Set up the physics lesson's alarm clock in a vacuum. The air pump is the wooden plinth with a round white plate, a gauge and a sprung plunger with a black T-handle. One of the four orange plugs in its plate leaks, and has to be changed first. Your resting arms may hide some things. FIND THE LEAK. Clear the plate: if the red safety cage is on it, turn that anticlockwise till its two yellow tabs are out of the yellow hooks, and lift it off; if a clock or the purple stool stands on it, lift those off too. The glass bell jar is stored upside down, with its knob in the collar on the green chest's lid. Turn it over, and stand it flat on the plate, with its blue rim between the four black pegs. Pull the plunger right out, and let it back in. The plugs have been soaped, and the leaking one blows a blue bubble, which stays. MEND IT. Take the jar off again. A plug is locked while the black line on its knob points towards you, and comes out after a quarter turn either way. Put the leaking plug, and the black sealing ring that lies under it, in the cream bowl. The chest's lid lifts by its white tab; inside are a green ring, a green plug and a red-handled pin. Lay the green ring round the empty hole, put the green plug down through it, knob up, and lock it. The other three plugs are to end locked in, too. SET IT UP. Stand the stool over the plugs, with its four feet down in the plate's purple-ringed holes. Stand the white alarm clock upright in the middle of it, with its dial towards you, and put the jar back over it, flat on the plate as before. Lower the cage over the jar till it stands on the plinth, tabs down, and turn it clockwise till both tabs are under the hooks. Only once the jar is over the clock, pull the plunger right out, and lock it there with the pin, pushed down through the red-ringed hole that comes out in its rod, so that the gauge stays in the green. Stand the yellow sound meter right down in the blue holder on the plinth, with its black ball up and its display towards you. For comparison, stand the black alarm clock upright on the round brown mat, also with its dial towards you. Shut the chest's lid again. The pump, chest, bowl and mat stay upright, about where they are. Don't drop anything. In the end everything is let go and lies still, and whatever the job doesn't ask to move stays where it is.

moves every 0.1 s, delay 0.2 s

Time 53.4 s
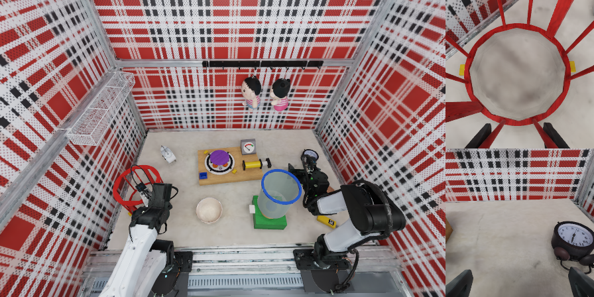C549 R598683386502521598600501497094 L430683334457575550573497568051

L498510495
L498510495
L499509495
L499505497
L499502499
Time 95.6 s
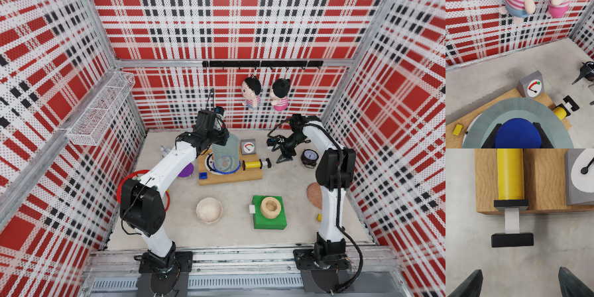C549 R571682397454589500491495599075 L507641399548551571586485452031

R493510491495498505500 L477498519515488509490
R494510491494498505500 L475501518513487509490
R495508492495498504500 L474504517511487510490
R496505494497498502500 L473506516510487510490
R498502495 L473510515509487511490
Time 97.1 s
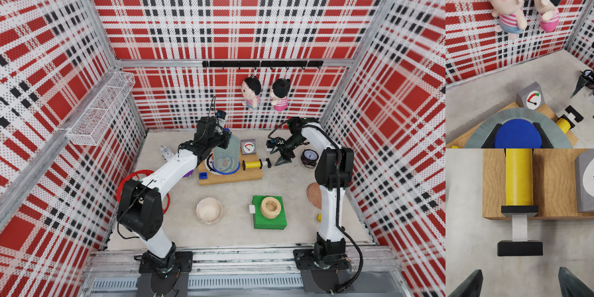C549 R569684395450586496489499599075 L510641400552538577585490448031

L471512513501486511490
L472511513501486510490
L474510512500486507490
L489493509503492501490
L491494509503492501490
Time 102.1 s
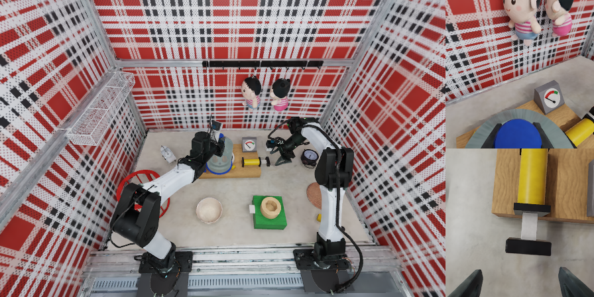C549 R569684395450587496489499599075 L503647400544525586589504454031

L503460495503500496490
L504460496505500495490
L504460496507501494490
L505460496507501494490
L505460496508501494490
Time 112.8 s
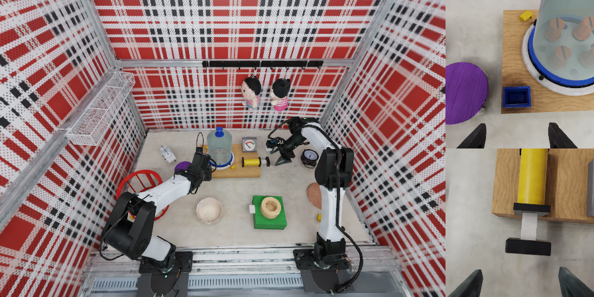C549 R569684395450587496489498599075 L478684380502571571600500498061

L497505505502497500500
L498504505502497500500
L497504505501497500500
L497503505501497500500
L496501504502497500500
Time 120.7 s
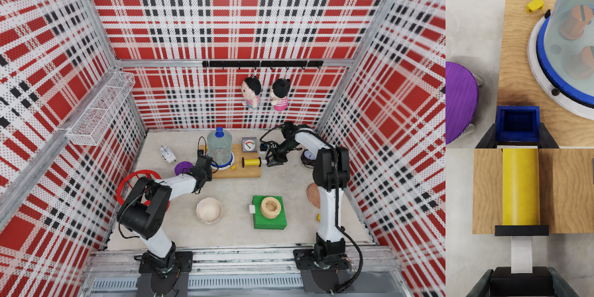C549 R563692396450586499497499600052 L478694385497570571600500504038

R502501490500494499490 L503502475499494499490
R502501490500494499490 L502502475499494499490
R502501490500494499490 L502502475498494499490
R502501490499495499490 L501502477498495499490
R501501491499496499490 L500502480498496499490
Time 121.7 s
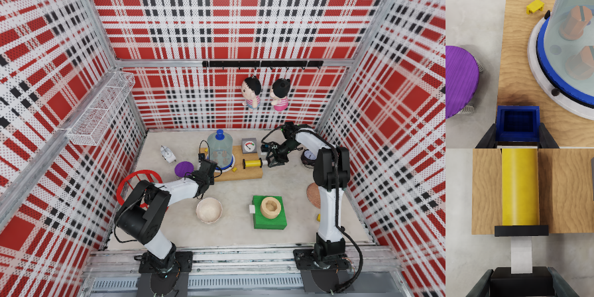C549 R564692396450586498492498600052 L479694380493569572600501509038

R499501495 L497502493
R499501495 L496502495
R499501495 L497502495
R499501495 L497502495
R499501495 L497502495
R499501495 L497502495
R499501495 L497502495
R499501495 L497502495
R499501495 L497502495
R499501496 L497502495
R499501496 L497501495
R499501496 L497501497
R499501496 L497501497
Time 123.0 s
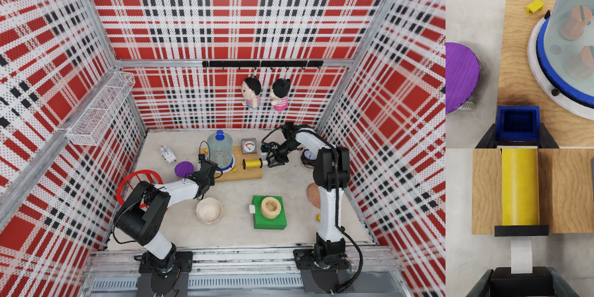C549 R564692395450586497491498600052 L479694379493570571600500510038

R499501496 L497501498
R499501496 L497501498
R499501496 L497501498
R499501496 L498501498
R499501497 L499501498
R499501497 L499501499
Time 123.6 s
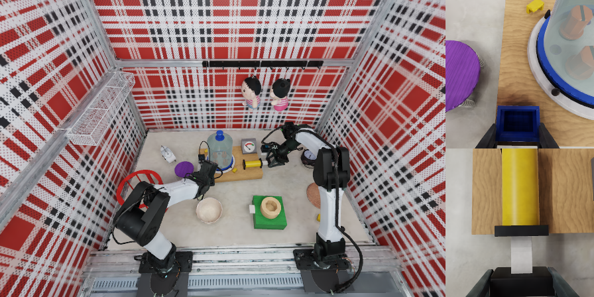C549 R564692395450586497491498600052 L479694379493570571600500510038

R499501497 L499501499
R499501497
R499501497
R499501497
R499501497
R500501497
R499501497
R500501497
R512501499
R524501500
R533501502
R538501502 L498501500
R539501502 L498501500
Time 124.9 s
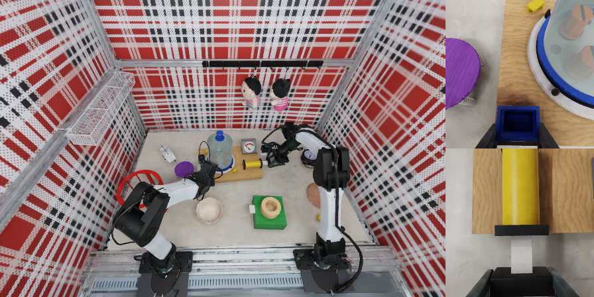C549 R565692395449586497490498599052 L479694378493570571599500510038

R536501502 L498501500
R532501501 L498501500
R530501501 L499501500
R526501501 L498501500
R525501501 L498501500
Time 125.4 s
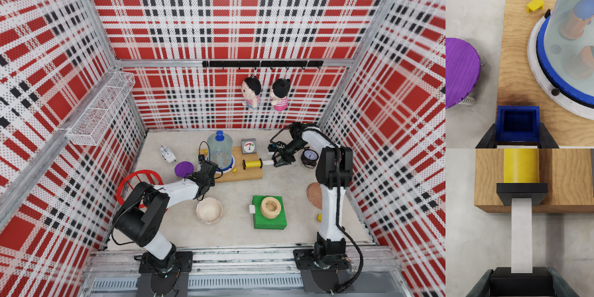C549 R572692396448585495489499599052 L479694378493570571599500510038

R525501501 L498501500
R527501501 L498501500
R527501501 L498501500
R526501501 L498501500
R523501501500500497490
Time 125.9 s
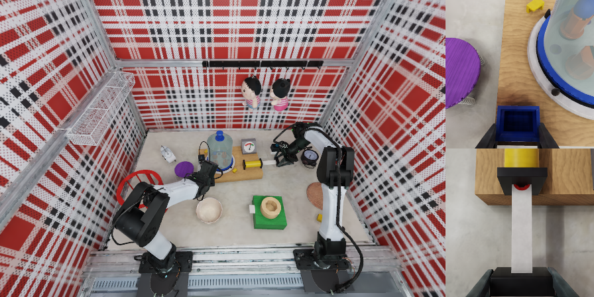C549 R576692396448585495489499599052 L479694378493570571599500510038

R521501500500500497490 L498501500
R520501500501501497490 L499501500
R519501500501501497490 L498501500
R519501500501501497490 L498501500
R519501500501501497490 L498501500
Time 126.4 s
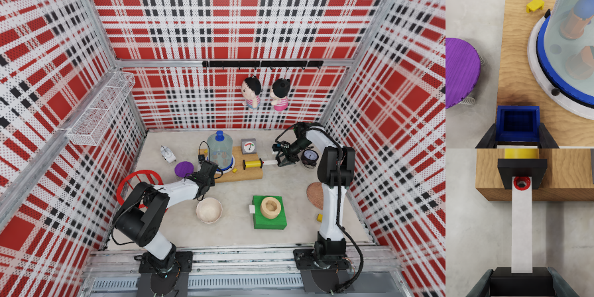C549 R577692396447585495489499599052 L479694378493570571599500510038

R519501500501501497490
R519501500501501497490 L499501500
R519501500501501497490 L499501500
R519501500501501497490 L498501500
R519501500501501497490 L498501500
R519501500501501497490 L498501500
R519501500501501497490 L499501500
R522501500501501497490
R525501501501501497490
R527501501501501497490
R529501501501501497490
R528501501501500497490
R525501501501500497490
R523501501501501497490
R523501501501501496490
R523501501501501496490
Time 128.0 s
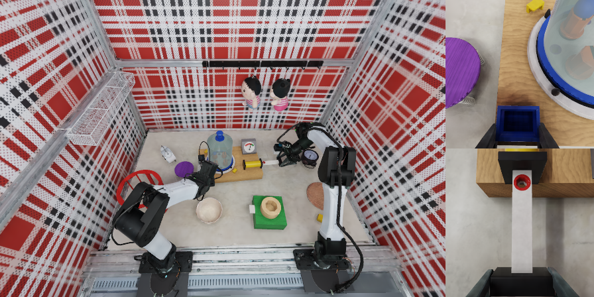C549 R579692396447585495489499599052 L479694378493570571599500510038

R523501501501501496490 L499501500
R523501501501501496490 L499501500
R523501501501501496490 L499501501
R523501501501501496490 L499501501
R523501501501501496490
R523501501501501496490
R523501501501501496490
R523501501501501496490
R500500500500500500490
hold
R502500500
R506501501
R508501501
R509501501
R509501501
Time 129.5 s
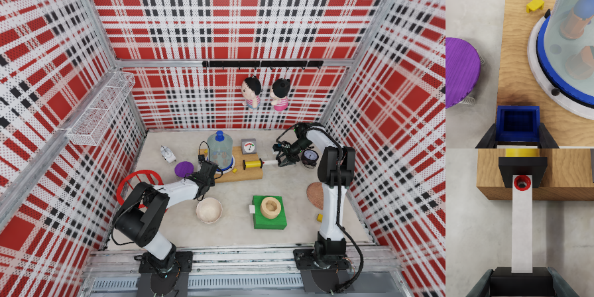C549 R578692396446584494488499599052 L479694378493570571599500510038

R509501501
R496500500
R484500498
R476500498
R473500498
R476500498
R480500498
R483500499
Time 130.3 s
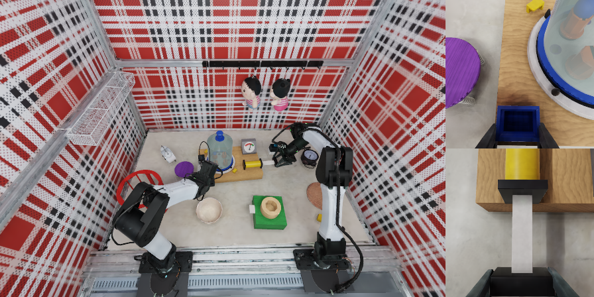C549 R572692396446584494488499599052 L479694378493570571599500510038

R485500499
R486500499
R486500499
R487501499
R488501499
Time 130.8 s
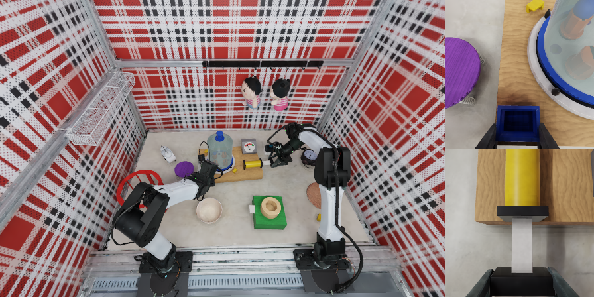C549 R567692395446584494488499599052 L479694378493570571599500510038

R489501499
R492501500
R494501500
R495501500
R495501500
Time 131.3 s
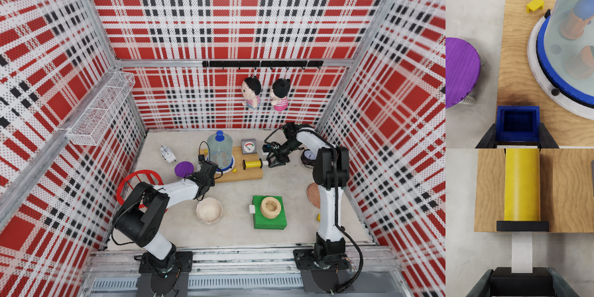C549 R564692395446584494488499599052 L479694378493570571599500510038

R495501500
R497500500
R498501500
R498501500
R498500500
R498501500
R498501500
R498501500
R498501500
R498500500
R498501500
R498501500500501499524 L499501500500500501525
R498501500500501499524 L499501500500500501525
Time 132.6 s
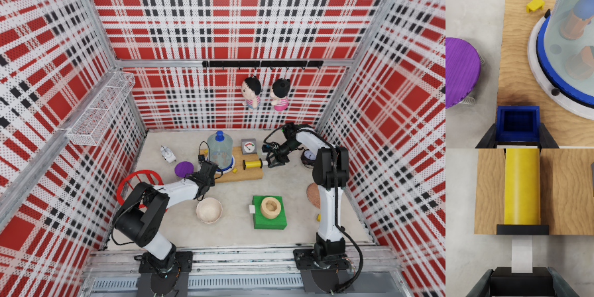C549 R564692395446584494488499599052 L479694378493570571599500510038

R497499502500502501517 L502500500500502501517
R495493511503504503500 L510498500501505502500
R495492511503505504500 L510498500501506502500
R495492511503504504500 L508498500501505502500
R495492510503504503500 L507497501501505502500
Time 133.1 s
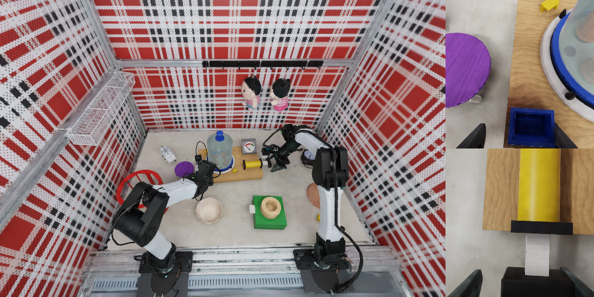C549 R565695392450586490485502599075 L476695378490571569599498516062

R495493509503503503500 L507497501501504501500
R500487508503502503500 L506491495
R506481506503501502500 L506484488
R510477504 L506471483502500499500
R513475500 L505459480503499499500
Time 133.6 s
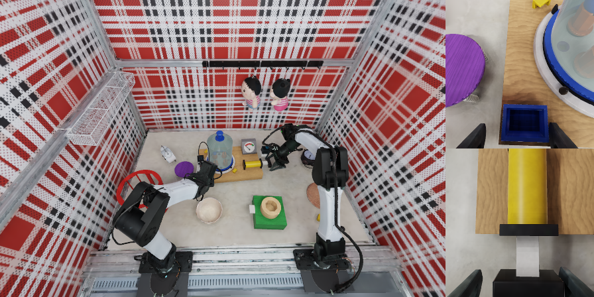C549 R564693395448585494489500599075 L479695377491572569599502511062

R513479497 L502461484503498498500
R511485496 L501457493504496498500
R507491495 L501453499504496499500
R504493495 L502449502505496499500
R504493497 L502445503506496499500
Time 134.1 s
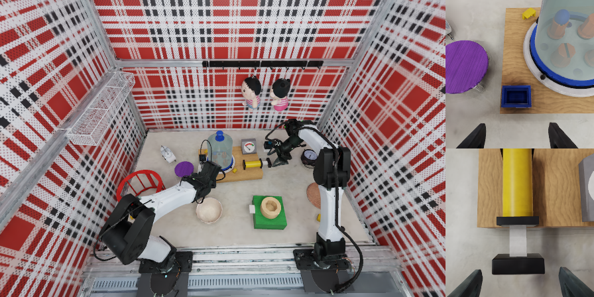C549 R566688396448585495490500600075 L481684371492570571600502509062

R504493498 L501445503506496499500
R504493498 L500448502506496499500
R504494499 L500448503506495499500
R503495499 L500447503507495500500
R501495500 L500447504507495500500
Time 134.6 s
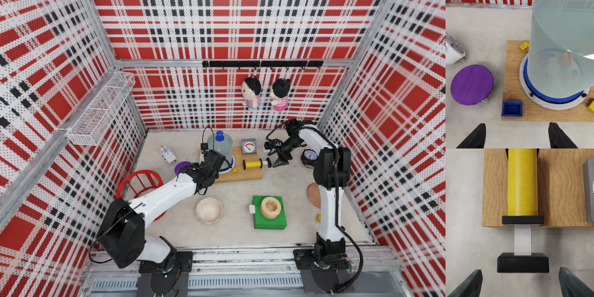C549 R567687395448585494489501599075 L484665374490564576599503511062

R500497500 L503450507508495500500
L506454510507494501500
L508459512507494501500
L514466517508493501500
L518471520509493500500
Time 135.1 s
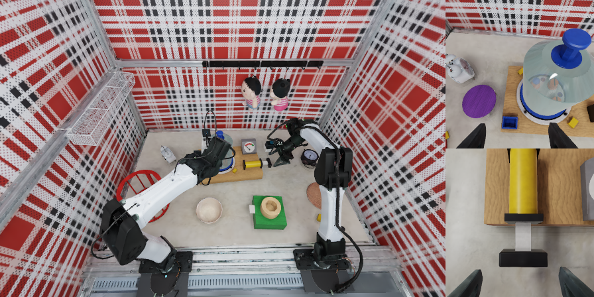C549 R567686395448585495488499599075 L488646378486556582599502515062

L521476522510493500500
L521486523509493499500
L518491522509493498500
L516493522509493497500
L514492519509494496500
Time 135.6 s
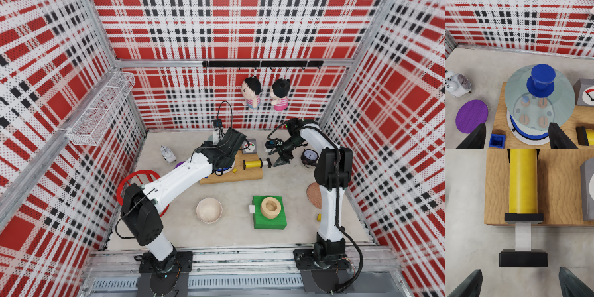C549 R567686395448585495488499599075 L497642387479549585598506520062

L510489514509496495500
L506489513508497494500
L503489513507497494500
L502493513505497495500
L501496513504497497500
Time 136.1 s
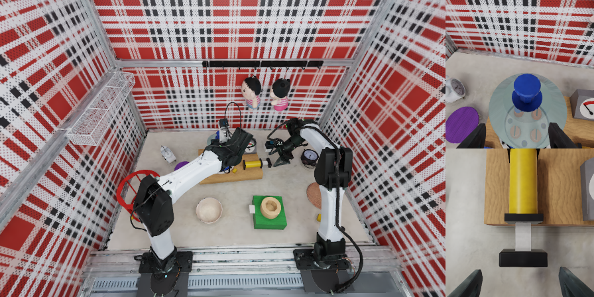C549 R567686395448585495488499599075 L501644391477545586597505524062

L501495513504498497500
L499492513504498496500
L498491514504497496500
L498491511504498496500
L499491509504498497500
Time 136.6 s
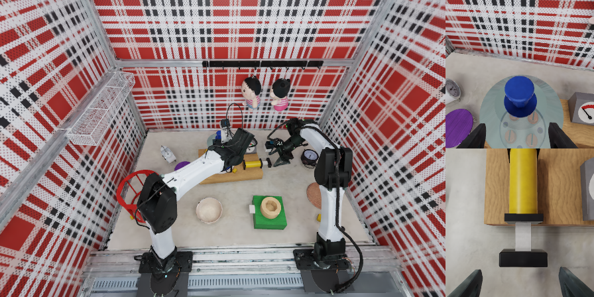C549 R567686395448585495488499599075 L502646394476544587597504525062

L499490506503499497500
L498491506503498497500
L498491505503498497500
L498491505503498497500
L498492505502499497500
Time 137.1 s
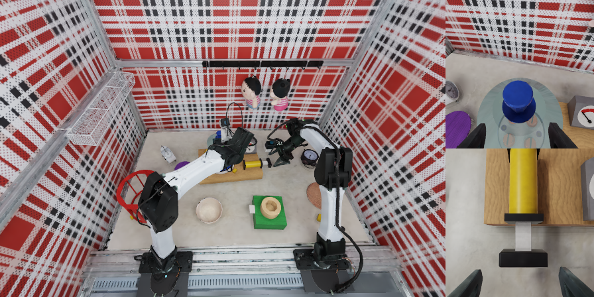C549 R567686395448585495488499599075 L502646395476543587597503525062

L498494504502499498500
L499497502
hold
hold
hold
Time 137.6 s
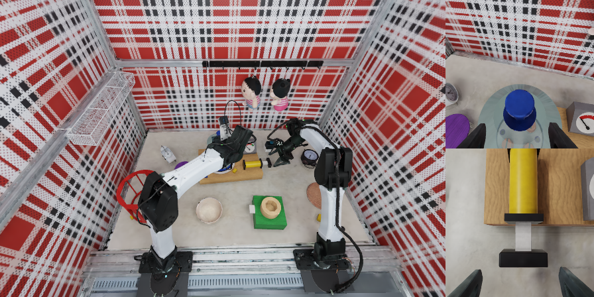C549 R567686395448585495488499599075 L501644397476542588596500526062

L499504507
L497507513
L497508513
L498508513
L501507512
L503506510499503499500
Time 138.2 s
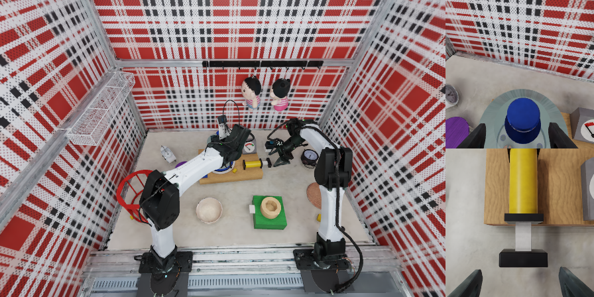C549 R567686395448585495488499599075 L499645400474541587596500529062

L503507510499503499500
L503506509499503499500
L503505509499503499500
L503505509499503499500
L503505508499503499500
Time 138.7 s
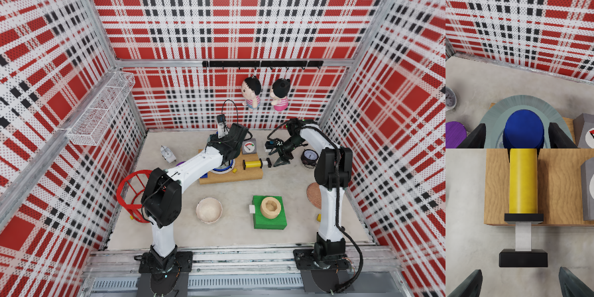C549 R567686395448585495488499599075 L498647403473540587596500529062

L504504507499503499500
L505502504499504499500
L505501503499504499500
L505501502499503499500
L504501501499503499500
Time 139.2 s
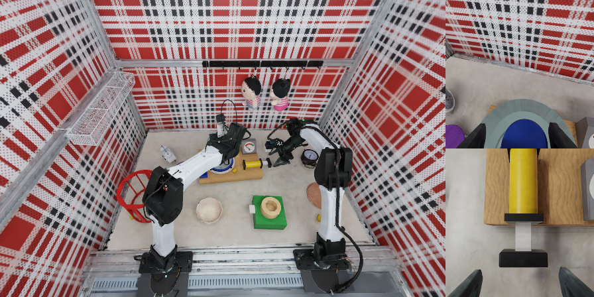C549 R567686395448585495488499599075 L498648406473540587596501529062

L504501501499503499500
L503502501
L502501501
hold
hold
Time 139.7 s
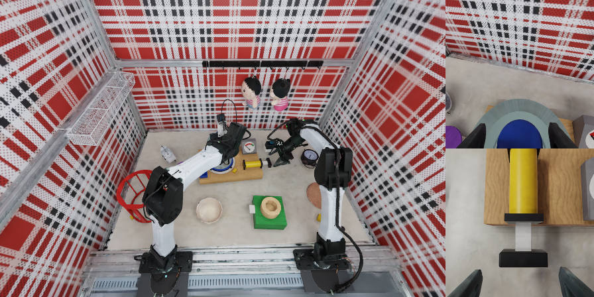C549 R567686395448585495488499599075 L499648406476541588596500527062

hold
hold
hold
L499500499500499500460
L500500499500499500460
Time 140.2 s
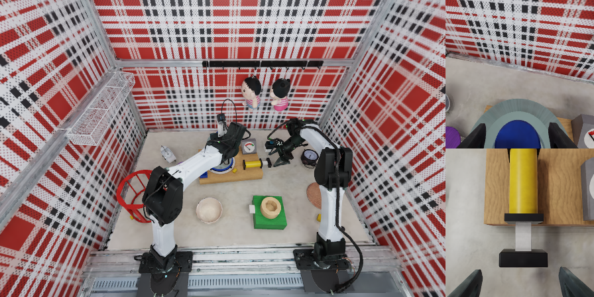C549 R567686395448585495488499599075 L499648406477542588597500526062

L499500500500499500478
L499500500500499500490
L499500500500499501490
L500500500500499501490
L500500500
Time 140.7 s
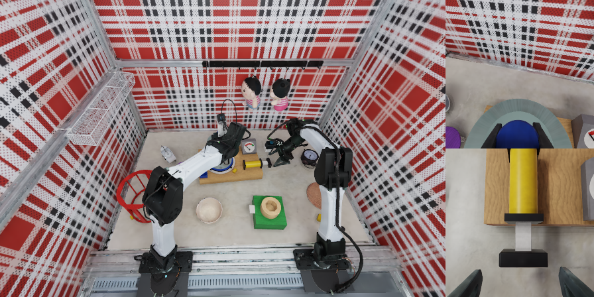C549 R567686395448585495488499599075 L499648406477542588597500526031

hold
L499496499
L499491499
L499481499
L499470498500500500490
L499463497
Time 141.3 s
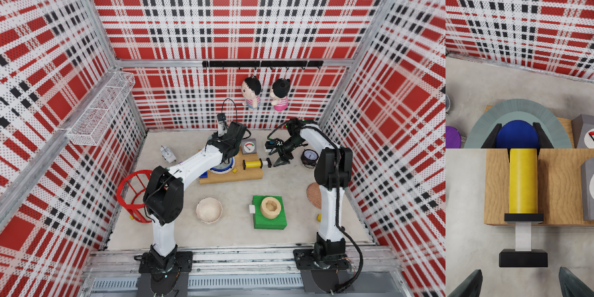C549 R567686395448585495488499599075 L499648406476542587597501526031

L498459497503500498490
L499468498503500498490
L499478499503500498490
L499485499503500498490
L500487500503500498490
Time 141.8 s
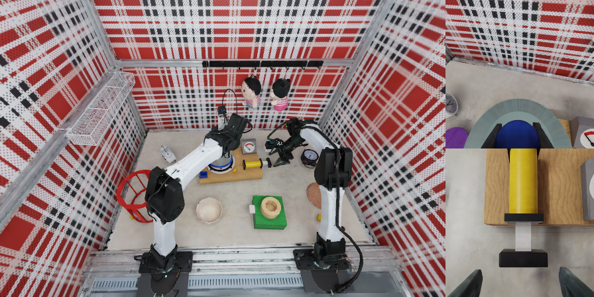C549 R567686395448585495488499599075 L499640406475544586597503526031

L501486500504500497490
L501484501505500497490
L501484501505500496490
L501484501505500496490
L501485501505500497490
L500487500504500497490
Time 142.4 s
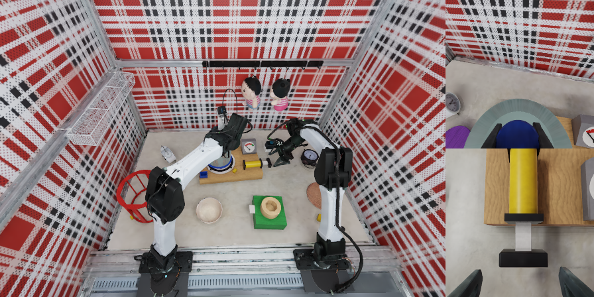C549 R567686395448585495488499599075 L499640406475545586596504526031

L499490499503500498490
L498492498
L498493498
L498494498
L498495498
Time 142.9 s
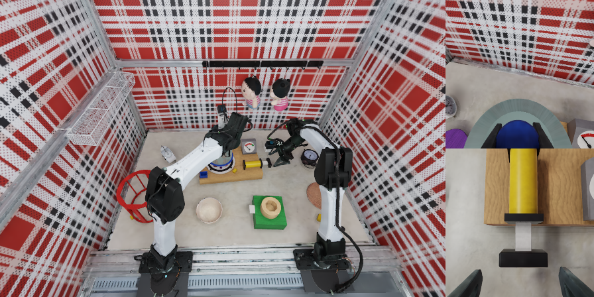C549 R567686395448585495488499599075 L499638407476543587597501526031

L499498499
hold
L500502500
L500502500
L500502500
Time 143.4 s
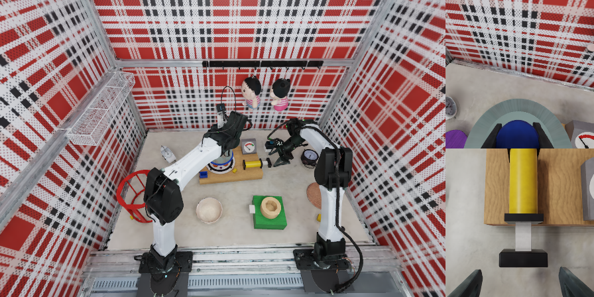C549 R567686395448585495488499599075 L499636406476542588597500526031

L500502500
L500502500
L500502500
L500502500
L500502500
L497495510
L495487520499501500490
L494488534498503500490
L493500545496505500490
L495518546493507502490
L498531545490510504490
L500533544490512503490
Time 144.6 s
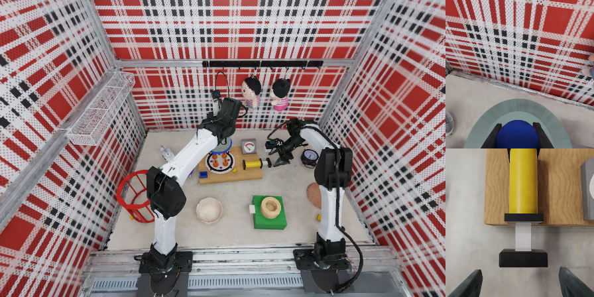C549 R567686395448585495488499599075 L495625415477537590596495527031

L499529543492513502490
L495525543494513501490
L491524543495514501490
L491523542496515500490
L488524540497518500490
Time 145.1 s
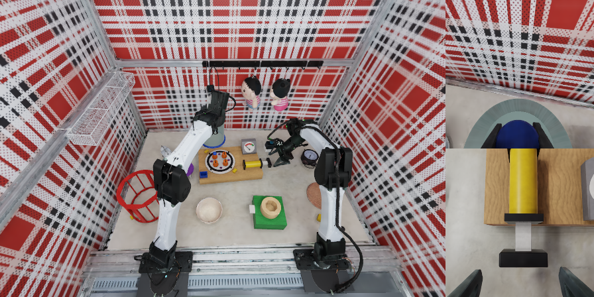C549 R567686395448585495488499599075 L488631431483543589598499519031

L486524538498520500490
L488521535500521500490
L486522532502524500490
L486525529504527499490
L496524522503524499490
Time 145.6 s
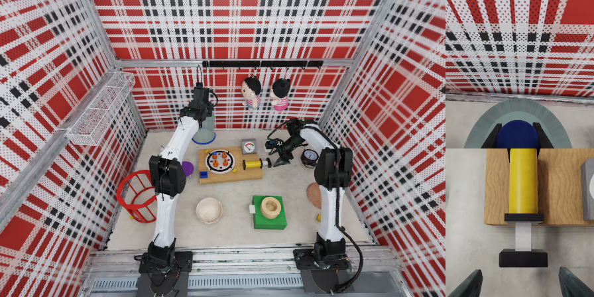C549 R567686395448585495488499599075 L476636443495546589600502505031

L504527514503521498490
L513521510505519497490
L520523508506518496490
L518516505506516496490
L514500505508512496490
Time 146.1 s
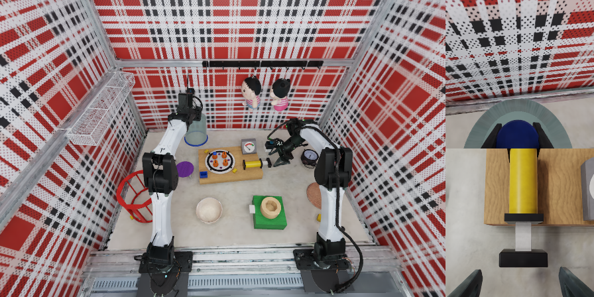C549 R567686395448585495488499599075 L468649449509548587599503488031

L511492505509510496490
L509491504508508496490
L510495503507507496490
L510497501505506496490
L510497501505506496490
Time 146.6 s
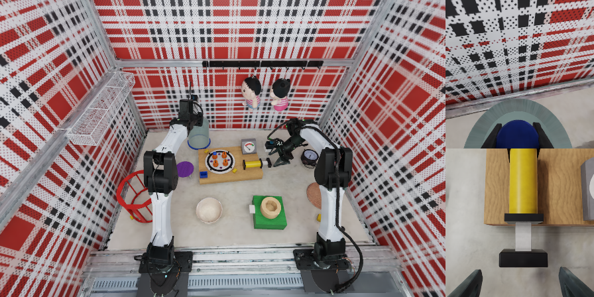C549 R567686395448585495488499599075 L471656449517547587598502480031

L510496501505506496490
L511495501505506496490
L510493501505506496490
L510491501505506496490
L510490501505506496490
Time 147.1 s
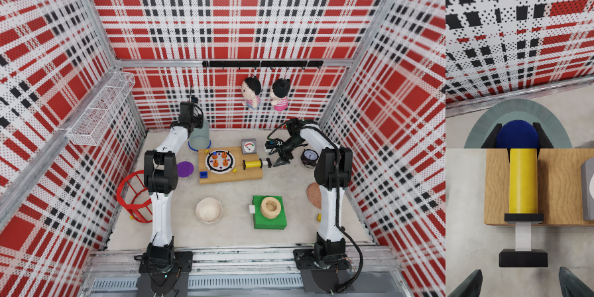C549 R567686395448585495488499599075 L471658449518547587598502479031

L510490501505506496490
L509491500505506496490
L508491500504505497490
L505491500503503498490
L502490500503502499490
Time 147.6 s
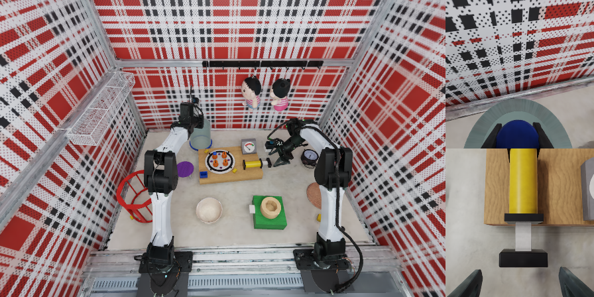C549 R567686395448585495488499599075 L472659449521544587597500476031

L501491500
L499493500
L498496500
L498500500
L498502500
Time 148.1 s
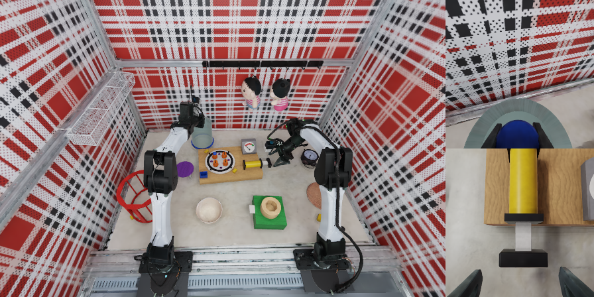C549 R567686395448585495488499599075 L474656450524541588596499473031

L499502500
L499502500
L499502500
L499502500
L499502500
L499502500
L499502500
L499502500
L499508500
L499512500
L499514501500499501490
L499514501
L499511502
L499509503
